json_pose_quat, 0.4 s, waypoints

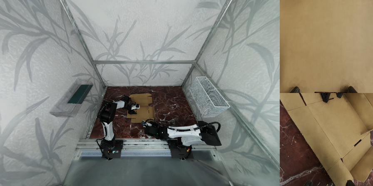R 159 -36 92, 69 26 -67, 69 -50 51, 36. L 331 97 16, 1 -68 -74, -100 -1 0, 55. Camera -116 47 878, 64 0 -77, 0 -100 -1
{"right": {"position": [0.159, -0.036, 0.092], "rotation": [0.081, 0.771, 0.492, 0.396], "gripper": 0.036}, "left": {"position": [0.331, 0.097, 0.016], "rotation": [0.254, 0.661, -0.657, 0.259], "gripper": 0.055}}

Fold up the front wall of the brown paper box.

{"right": {"position": [0.166, -0.042, 0.095], "rotation": [0.098, 0.773, 0.479, 0.405]}, "left": {"position": [0.328, 0.101, 0.010], "rotation": [0.248, 0.667, -0.659, 0.244]}}
